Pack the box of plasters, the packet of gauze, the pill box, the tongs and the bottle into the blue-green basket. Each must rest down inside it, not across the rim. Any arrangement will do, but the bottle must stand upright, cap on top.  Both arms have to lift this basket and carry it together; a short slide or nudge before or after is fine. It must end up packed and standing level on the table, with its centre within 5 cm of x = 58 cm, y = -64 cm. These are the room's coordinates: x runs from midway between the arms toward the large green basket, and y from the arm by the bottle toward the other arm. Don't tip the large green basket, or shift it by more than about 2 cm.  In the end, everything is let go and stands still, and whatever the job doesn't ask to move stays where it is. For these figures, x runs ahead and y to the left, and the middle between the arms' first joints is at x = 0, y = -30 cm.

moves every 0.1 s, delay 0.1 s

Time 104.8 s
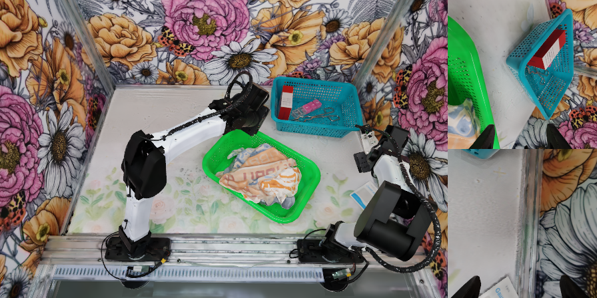C557 R626697370539579547590456499074 L528670397545569557543427553047

R498537452496555524508 L498493499
R497538452495555525506 L499497499
R498536453495555525508
R499531455496555523505 L500503500
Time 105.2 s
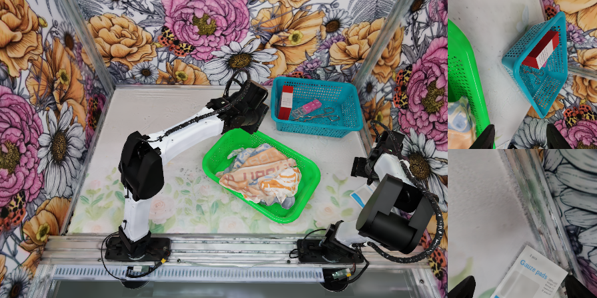C557 R625706359536590525586479454084 L527667397546567558541426553047

R503527460496549520508 L500503500
R505526464496543518506 L500503500
R502518475497529512500 L500503500
R496510485498516507500 L500502500
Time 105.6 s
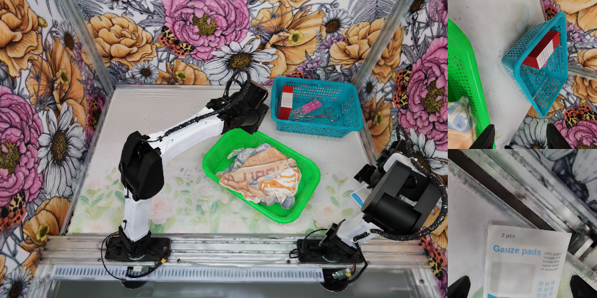C557 R629715348525597507558491419092 L527667397546567558541426553047

R493503492498507503500 L500502500
R493502493498504502500
R494502493498503502500
R494502493497502502500
